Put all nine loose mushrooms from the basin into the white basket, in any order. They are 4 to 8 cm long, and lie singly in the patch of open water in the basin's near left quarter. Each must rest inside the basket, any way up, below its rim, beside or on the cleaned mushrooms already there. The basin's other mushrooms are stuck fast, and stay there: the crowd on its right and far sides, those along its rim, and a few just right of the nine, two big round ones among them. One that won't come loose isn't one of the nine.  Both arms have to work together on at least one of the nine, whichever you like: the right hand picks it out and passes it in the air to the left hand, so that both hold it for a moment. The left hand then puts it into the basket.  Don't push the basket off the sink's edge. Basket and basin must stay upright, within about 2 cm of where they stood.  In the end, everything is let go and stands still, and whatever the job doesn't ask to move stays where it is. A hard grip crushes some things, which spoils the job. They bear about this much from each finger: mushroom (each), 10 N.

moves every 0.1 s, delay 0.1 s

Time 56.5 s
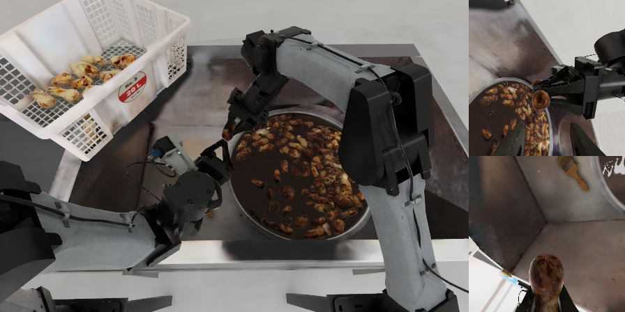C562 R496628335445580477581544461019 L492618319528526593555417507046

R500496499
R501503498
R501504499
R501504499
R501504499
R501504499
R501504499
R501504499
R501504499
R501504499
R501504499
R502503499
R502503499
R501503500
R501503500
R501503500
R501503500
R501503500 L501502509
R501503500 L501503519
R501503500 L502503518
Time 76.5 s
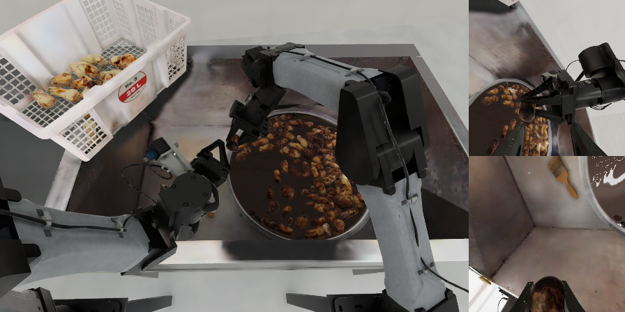C562 R499638333451584475586541471026 L490616318526525593554416508047

R490458505501506507500 L506502503
R491461503500506506500 L507501503
R492461503500506506500 L506502503
R492460504500505506500 L505502503
R493463503501503506500 L503501501
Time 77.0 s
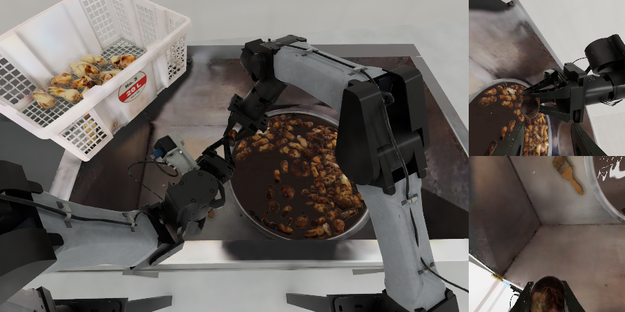C562 R498634334448582475584542464026 L493617320526525593554416508047

R493467503502502506500 L503500499
R495472502502502505500 L503499499
R496473501502502504500 L503499498
R496473501502502504500 L503500498
R496474502503501504500 L502500498
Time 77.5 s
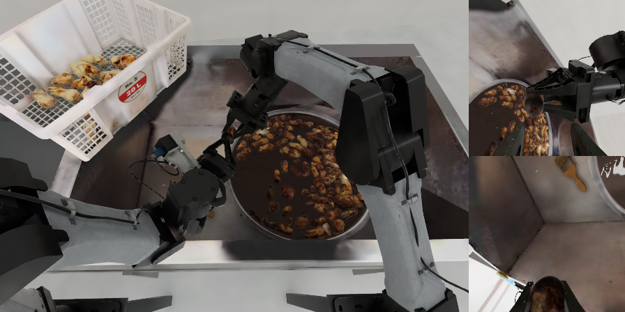C562 R497631334447581475582542462026 L493618320526525593555417507047

R497478502503501504500
R498486502502500502500
R500497500
R501504500
R501505499
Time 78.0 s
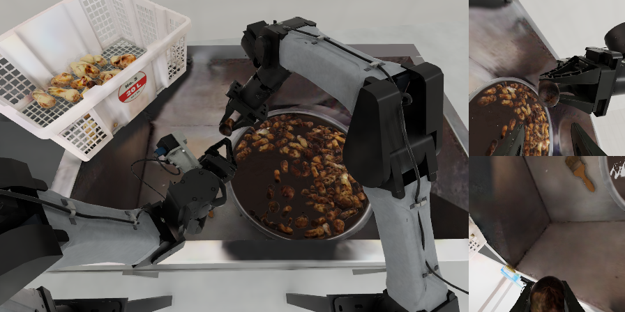C562 R496624335443579478580547463026 L494618320528526593555417506047

R501505499
R501505499
R501505499
R501505499
R501505499
R501505499
R501505499
R501505499
R501505499
R501505499
R501504499
R501504499 L500498501
R501504499
R501504499
R501504499
R501504499
R501504499 L500500509
R501504499 L500500518
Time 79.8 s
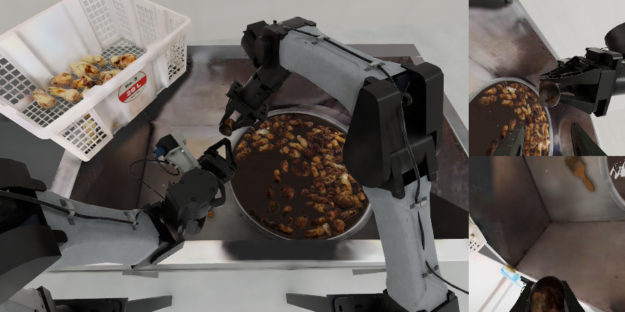C562 R496624335443580478580547463026 L493618320528526593555417506047

R501504499 L502500516
R501503499 L508503517
R500503499 L511508515
R500502500 L511510516
L511511514
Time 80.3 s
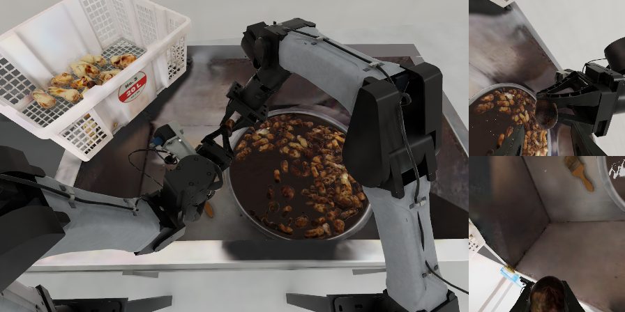C562 R496625335444580478580546463026 L492617326526524594554416507047

L510510512
L510510511
L509509510
L509509510
L508511510
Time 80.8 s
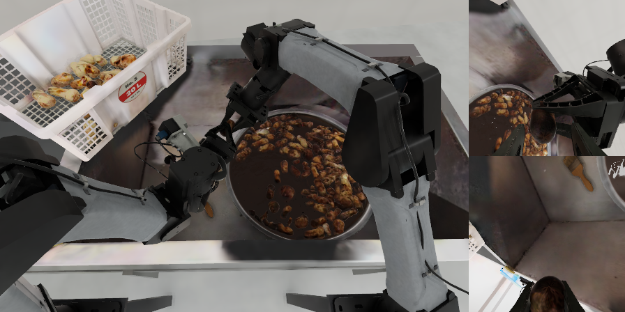C562 R496625335444580477581546463026 L493617330526524593554416507047

L508511509
L507510506499501502495
L507508504499501502495
L506509503499501502495
L506509503499501502495
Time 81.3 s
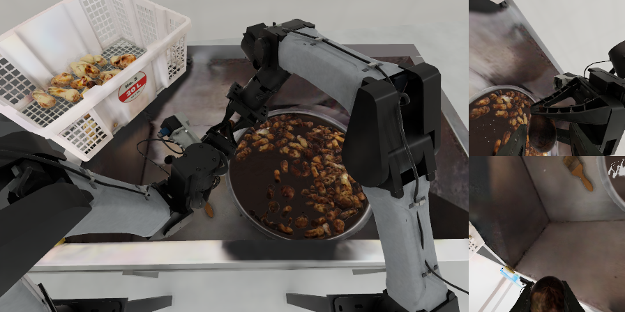C562 R496625335444580477581546463026 L494618332526524593554416507043

L506509503499501502495
L504507502499501502495
L503504501499501501495
L502502500500501500495
L501502500500501500495
